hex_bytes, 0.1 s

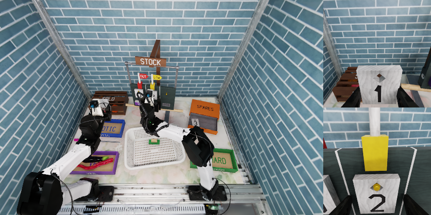R -51 601 591, 15 0 99, 99 0 -15, 75. L -327 604 522, -1 0 100, 100 0 1, 52. Camera 893, 0 76 64, 100 -1 0

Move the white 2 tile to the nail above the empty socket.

7F880980C7E97FD7FBA07800800800800800800E3A
